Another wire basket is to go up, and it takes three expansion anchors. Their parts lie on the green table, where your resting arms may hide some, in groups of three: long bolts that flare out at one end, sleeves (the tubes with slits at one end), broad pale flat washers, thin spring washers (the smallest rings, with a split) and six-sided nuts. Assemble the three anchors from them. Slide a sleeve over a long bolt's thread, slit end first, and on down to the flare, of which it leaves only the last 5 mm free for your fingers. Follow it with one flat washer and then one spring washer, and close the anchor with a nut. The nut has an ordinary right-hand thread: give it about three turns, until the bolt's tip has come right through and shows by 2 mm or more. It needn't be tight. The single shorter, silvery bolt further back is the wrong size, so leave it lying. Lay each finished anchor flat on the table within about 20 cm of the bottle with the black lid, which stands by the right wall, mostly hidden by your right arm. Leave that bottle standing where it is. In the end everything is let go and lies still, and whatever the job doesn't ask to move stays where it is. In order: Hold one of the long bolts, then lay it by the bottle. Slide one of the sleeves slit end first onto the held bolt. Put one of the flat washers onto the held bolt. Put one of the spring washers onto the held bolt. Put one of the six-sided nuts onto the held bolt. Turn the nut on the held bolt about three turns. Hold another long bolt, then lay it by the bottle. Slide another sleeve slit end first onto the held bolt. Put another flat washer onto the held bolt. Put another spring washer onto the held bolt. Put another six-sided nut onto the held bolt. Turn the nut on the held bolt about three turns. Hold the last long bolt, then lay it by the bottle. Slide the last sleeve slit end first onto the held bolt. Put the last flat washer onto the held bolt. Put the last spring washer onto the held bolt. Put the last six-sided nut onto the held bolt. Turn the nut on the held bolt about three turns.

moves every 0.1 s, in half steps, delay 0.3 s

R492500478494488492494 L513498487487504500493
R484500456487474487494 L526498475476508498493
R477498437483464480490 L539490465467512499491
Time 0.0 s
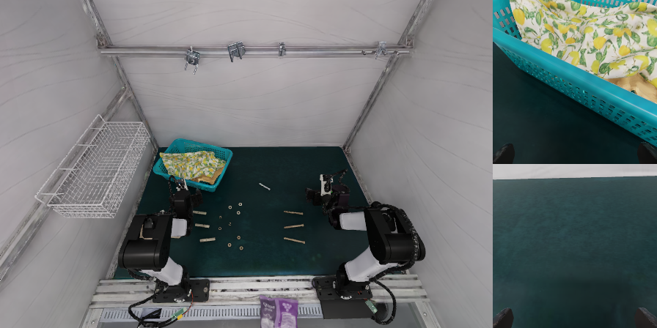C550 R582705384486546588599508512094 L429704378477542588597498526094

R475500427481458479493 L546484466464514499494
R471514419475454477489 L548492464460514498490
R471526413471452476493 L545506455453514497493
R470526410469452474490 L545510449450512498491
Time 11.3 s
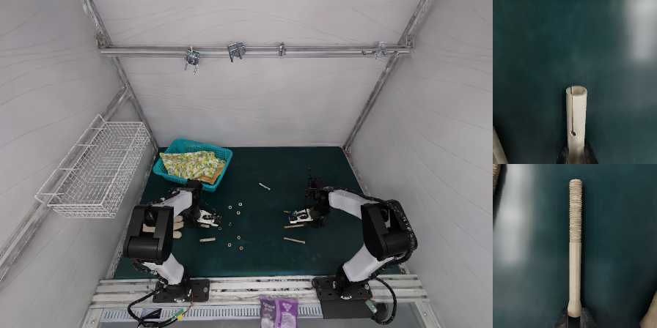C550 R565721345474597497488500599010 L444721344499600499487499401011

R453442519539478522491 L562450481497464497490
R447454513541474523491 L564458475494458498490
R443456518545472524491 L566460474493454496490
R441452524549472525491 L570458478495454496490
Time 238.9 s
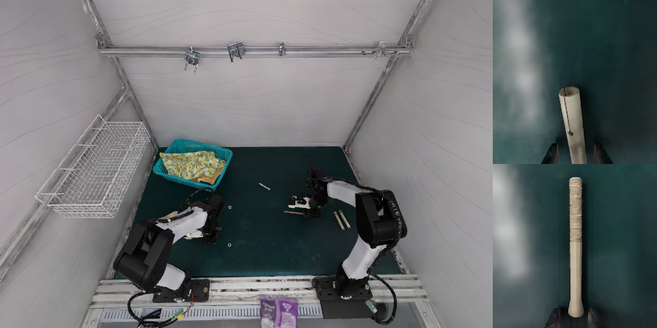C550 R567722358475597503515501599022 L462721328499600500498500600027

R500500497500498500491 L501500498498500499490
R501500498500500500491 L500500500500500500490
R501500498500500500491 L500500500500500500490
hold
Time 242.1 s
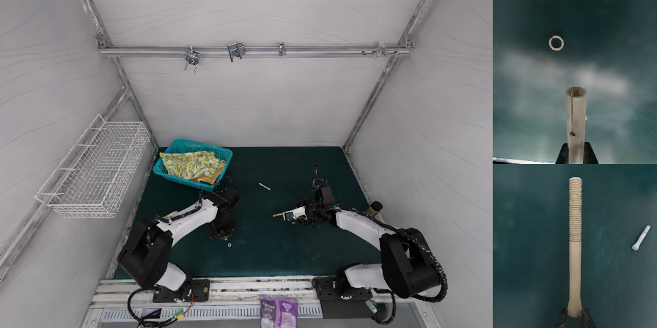C550 R549707354445574539481444581010 L479708326509599493596493525011

R453448531549482520491 L531478500504562493490
R453450531549482520491 L533478498504564493490
R453452529547480521491 L533478498505562491490
R453458529546482520491 L531478500503562490490
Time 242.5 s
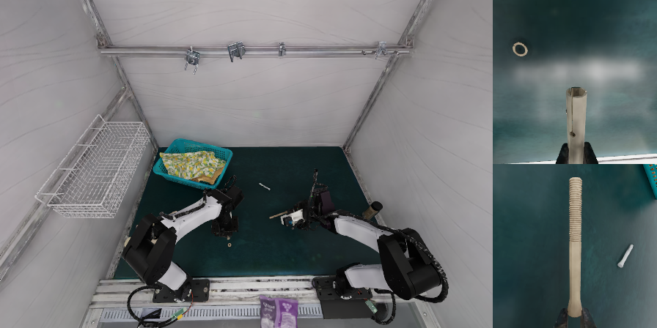C550 R544707354438565543478432570010 L482707326510599490599490498011

R454458527547482521491 L531480500502562491490
R451454527547482521491 L533480501502562491490
R453450529549482522491 L534480500502562491490
R451446527552482522491 L531480500503562490490
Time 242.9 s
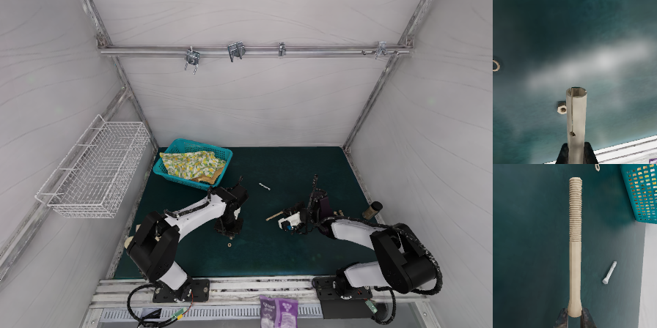C550 R539708355430556545476422558010 L485705325509599488595487470011

R453446526552482522491 L531480500503562490490
R452446523552482522491 L539480506502554491490
R456444525551482524491 L545482509502546491490
R464442525545486521491 L539484509502532494490
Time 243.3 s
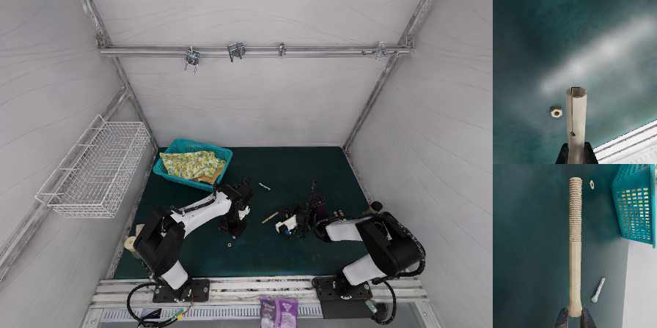C550 R533709355423546545475414545010 L489704326508599485582485445011

R474440522536492519491 L533486507502520494490
R482438519530496514491 L529488509501512496490
R486446517524498512491 L529488511501508496490
R490456515518498510491 L531490510501506496490
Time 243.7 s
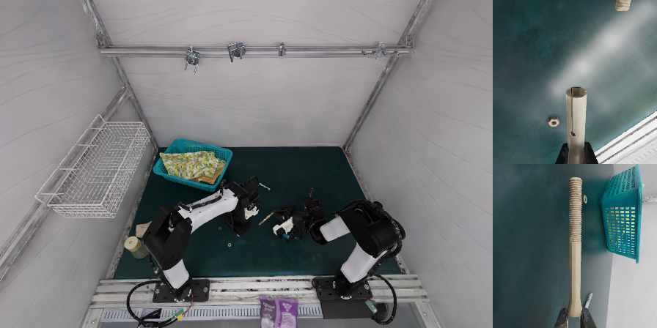C550 R529709356418536544477408533010 L494703327507598484572484432011

R491458514517500511491 L529488509501506496490
R491462514515500510491 L530488507501506496490
R494468513512500507491 L529488509504504495490
R495480509506500505491 L525488505504504495490
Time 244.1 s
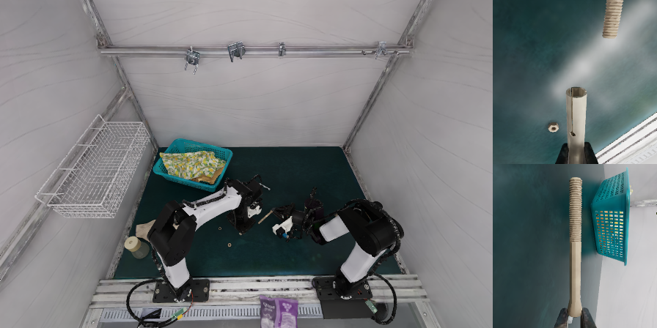C550 R528706357417531545479406527010 L496703329507598483571483431011

R498486506 L520488504503504497490
R499490507 L517488504
R498492506 L516490506
R499494504 L513490503
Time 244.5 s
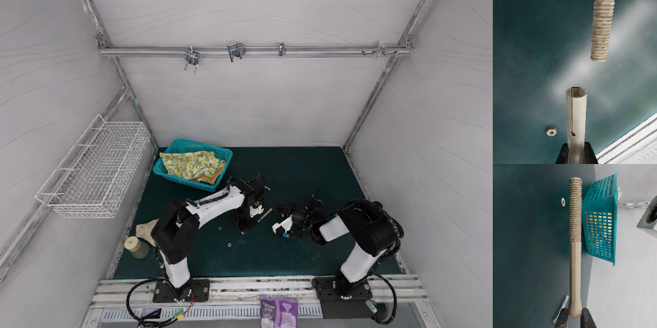C550 R528704357416528546481405524010 L498703329507598483570483430011

R500496503 L514490501
L512492502
L507494501
hold
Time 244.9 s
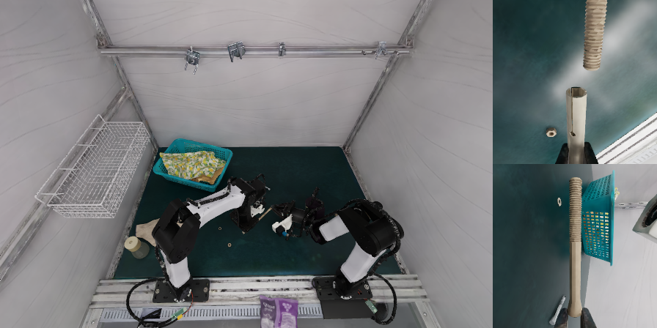C550 R527703358416527546482404523010 L499702330507598484569483430011

hold
hold
hold
L504500501
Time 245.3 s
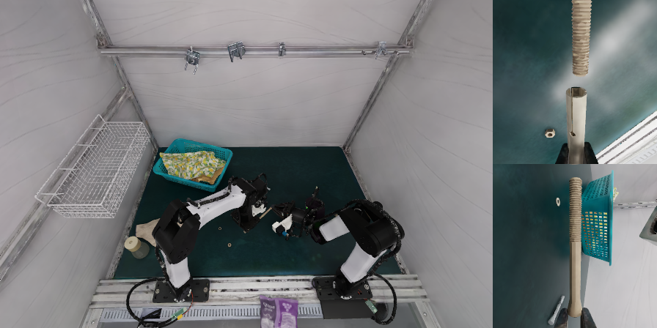C550 R527702358415527546482404523010 L500702330508598484569483429011

L509498505
L511500506
L512500507
L507500504
L504500501
hold
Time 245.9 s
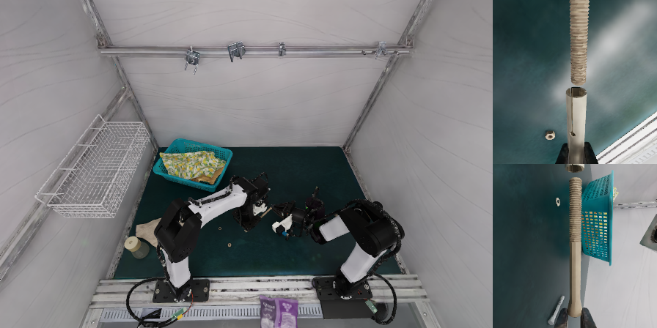C550 R527702358415527546482404523010 L501702331508598484569483429011

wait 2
L503500500
L503500503
L505500504
L506500505
L506500505
L508500506
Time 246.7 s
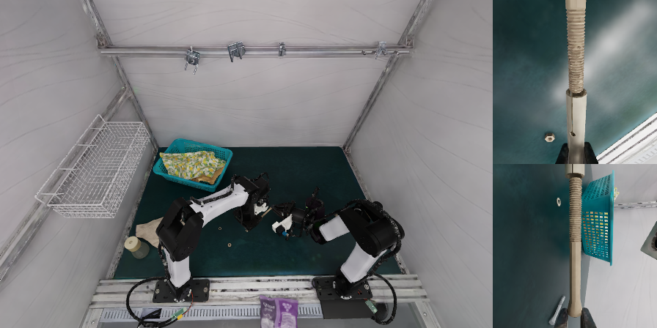C550 R527703358416527546482404523010 L502702331508598484568483429011

L503500505
hold
hold
hold
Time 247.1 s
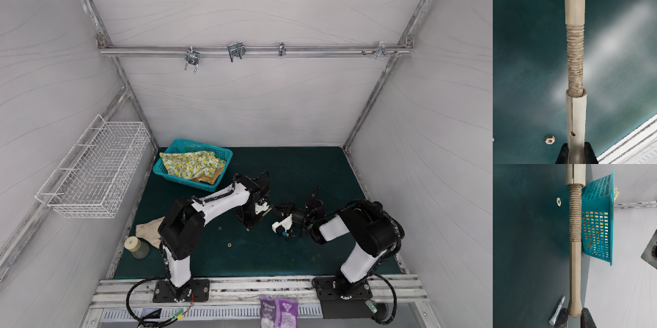C550 R527703358416527546482404523010 L503702332508598484568483429011

L510502510
L519502518
L531504531
L538504536
L539504538
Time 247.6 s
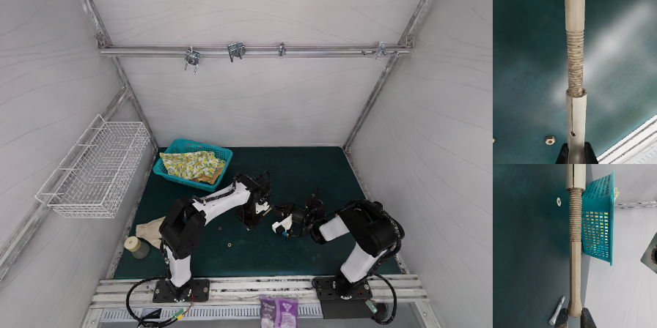C550 R527703358416527546482404523010 L505702334508598484568483429011

L533504532
L525502523
L511502512
L508502509
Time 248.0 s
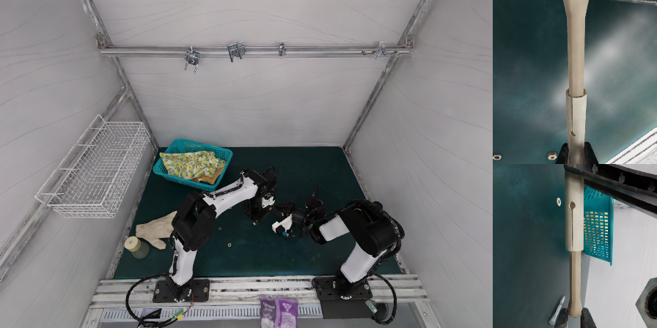C550 R527703358416527546482404523010 L511702340509598485568483429011

L508502509
L511502512
L511502512
L510502510
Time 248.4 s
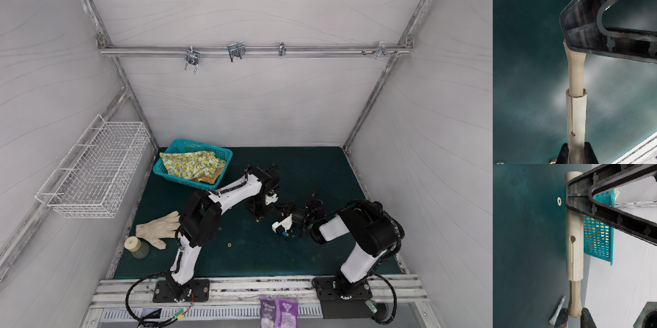C550 R527703358416527546482404523010 L514702343508598484568483429011

L510502510
L509504508
L505504504
hold
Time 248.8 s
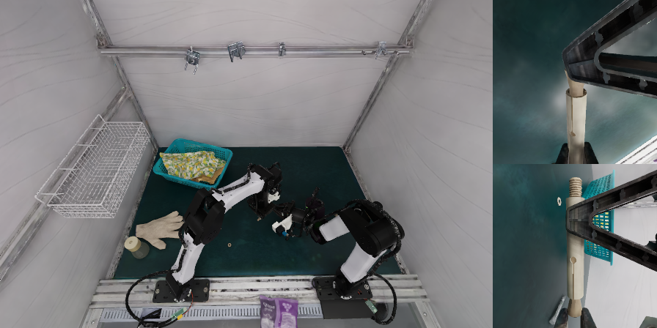C550 R527703358416527546482404523010 L516702345508598485568483429011

hold
hold
L498502499500500500516
L498502499500500500516
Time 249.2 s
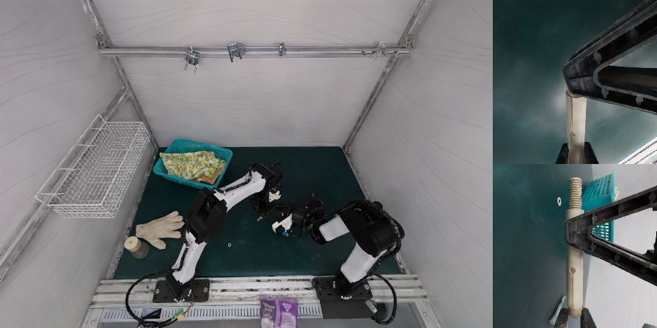C550 R527703358416527546482404523010 L517703346508598484569483429011

L498502499500500500513
hold
hold
hold
L496486502
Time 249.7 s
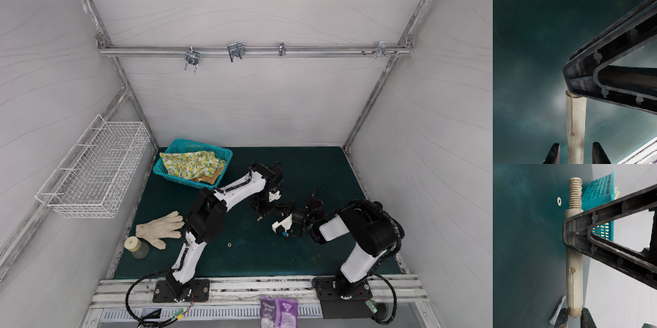C550 R527703358416527546482404523010 L517703346508598484569483429025

L496470505
L495454506
L495442512
L491442511
L485446508
R503496500488500505491 L458468517499512504500
R507492501474498512491 L429484529502526504500
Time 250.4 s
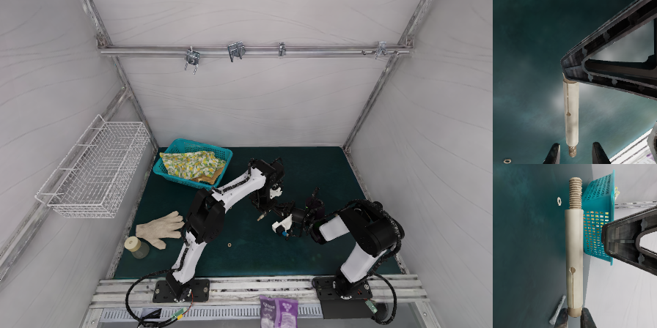C550 R527703358416527546482404523010 L518695347510599486568483429025

R506492499473498511491 L429496529503526505500
R508494499464498515491 L421506536507534504500
R508502494456496516491 L422508534512542502500
R508508491460496514491 L439500530513536500500
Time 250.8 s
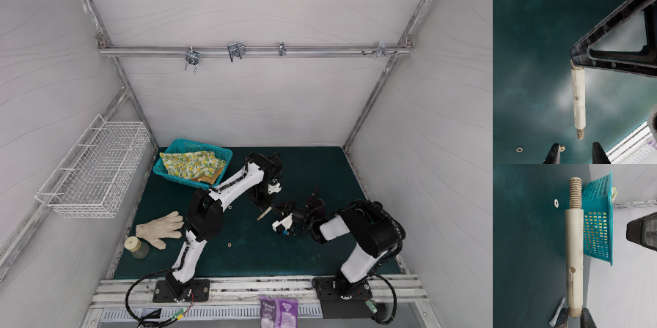C550 R528701359415526545486405528010 L512693350507598484564483425025

R506508489457496514491 L441502540518538497500
R506510487453494516491 L442508545521542494500
R506508489460496514491 L448508538519536495500
R508508491456496516491 L446516543521538494500
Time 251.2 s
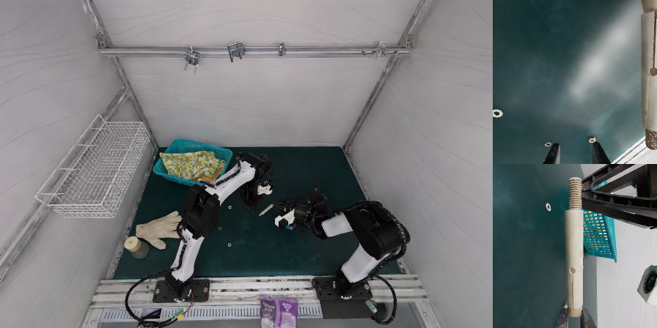C550 R529700359413526541492409541010 L502698353502598482552484416025

R507514488452494517491 L446522549524542494500
R506514489457496514491 L454514543521536494500
R505520488454494514491 L452518549522538495500
R504530485449494515491 L449522552524542494500
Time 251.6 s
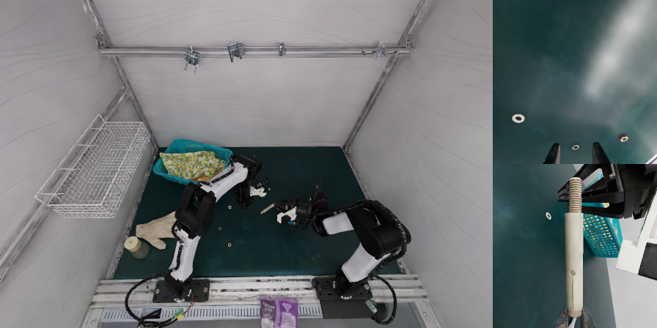C550 R530699359410525536499417555010 L494704356500599485537486408025

R505532488453494513491 L454518543521538497500
R505532488453496513491 L455516545521536497500
R503528487457496514491 L460510545522534495500
R505524488460496514491 L460512542519532495500
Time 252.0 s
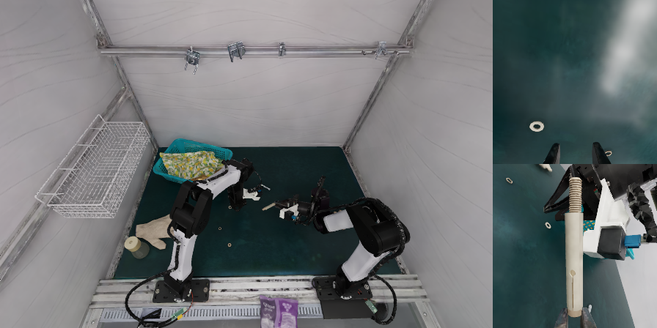C550 R530699360408523531504427568010 L486712359498599488522489403025

R505520491465496510491 L462504539518528497500
R505520494460496514491 L476492535518520497500
R505524494453494519491 L487484525515514497500
R508534491444494521491 L492480519513508497500
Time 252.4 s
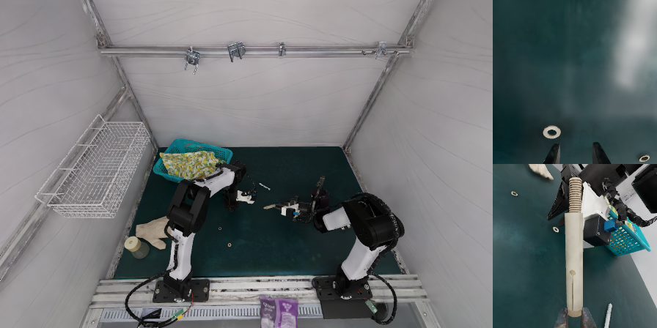C550 R531701359406522527508438578010 L480717363498600492508492401025

R507534488442494522491 L492478516511506499500
R503520487458494517491 L491478514511504499500
R503516490459494518491 L491478514508502499500
R505516491455494520491 L493480512508500499500
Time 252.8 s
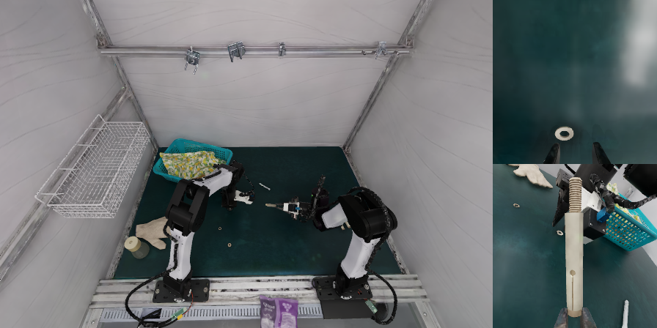C550 R532705359404519522512457589010 L480718364499600494503494400025

R505520491460496517491 L495486509
R506522489456496516491 L496494505
R506518489453494519491
R506518489462494515491
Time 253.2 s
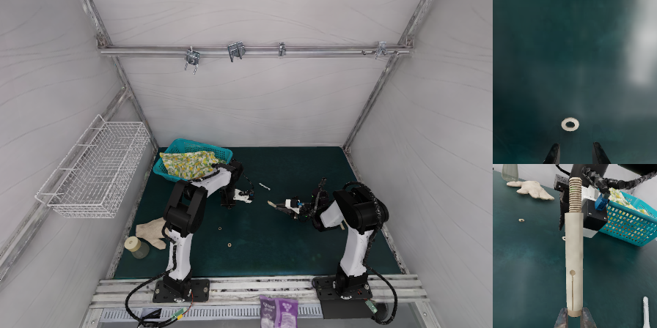C550 R532706359403514519514473595010 L479716366499600498502498400025

R506518489471496510491
R505510488483496504491
R503510490487498503491
R505516491487498500491
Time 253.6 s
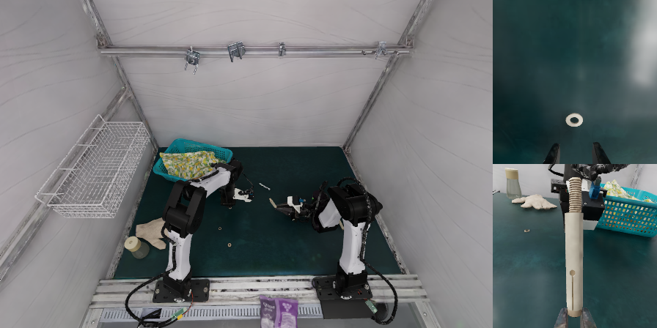C550 R532707359402508515514489598010 L479715366499600499502499400025

R504518493487500500491
R504518493488500498491
R504516493491500498491
R502510494494500498491
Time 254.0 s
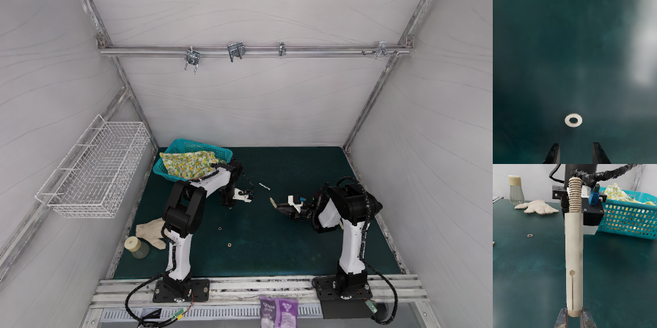C550 R532707359401507514514490599010 L479715366499600499502499400025

R502508494
R501506496
R500504497
hold
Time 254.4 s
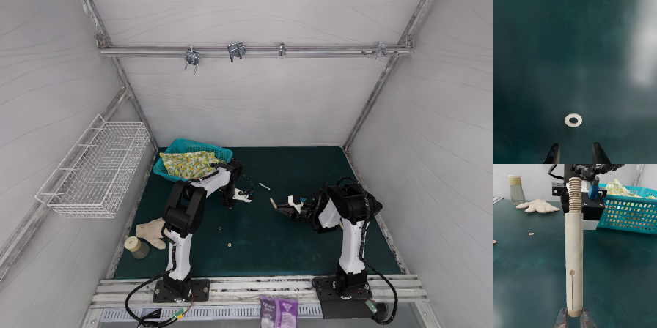C550 R532708358401508514514494599010 L479715366499600499502499400025

hold
hold
L502510501
L500520503
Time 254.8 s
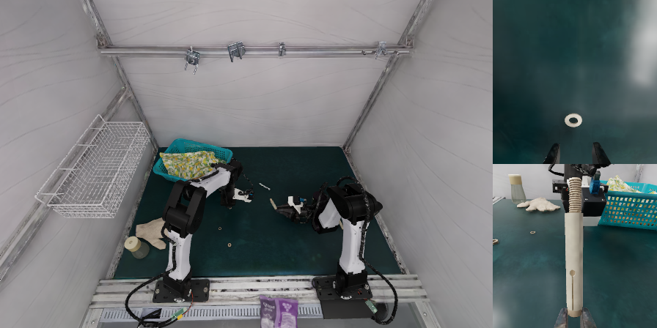C550 R532709358401509514514495599010 L479715366499600499502499400025

L502526504
L502528504
L502528504
L500530503
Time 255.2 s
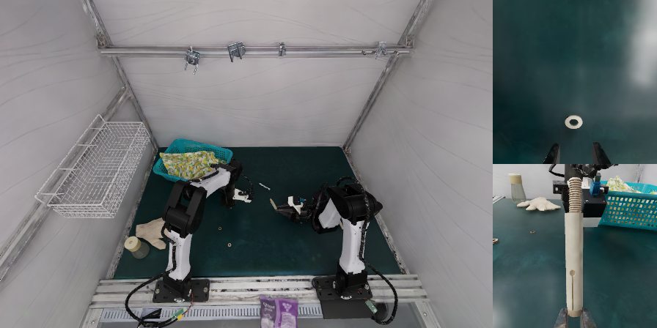C550 R532709358401509514514495599010 L479716366499600499502499400025

L500532500
L498538499
L500538497493502502500
L500534497493502502500
